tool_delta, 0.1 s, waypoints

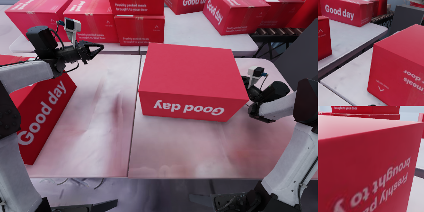R 371 449 469, -60 -3 80, 80 -5 60, 17. L -236 334 509, 85 6 53, 53 -14 -84, 0. Camera 555, 3 84 54, 100 -3 0

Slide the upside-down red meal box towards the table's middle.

R516429539513501497502 L500500500501499498500
